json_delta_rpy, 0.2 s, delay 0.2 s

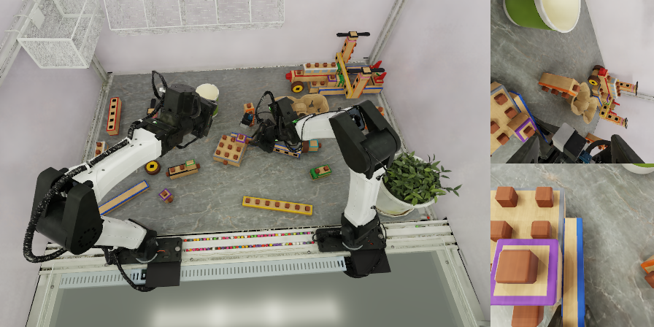R 359 -33 32, 27 64 -71, 93 -37 3, 15. L 363 91 201, 70 -42 -57, 44 -37 82, 56. Camera -163 7 844, 47 -1 -88, -6 -100 -2

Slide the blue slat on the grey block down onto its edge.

{"right": {"grip": 0.00}}
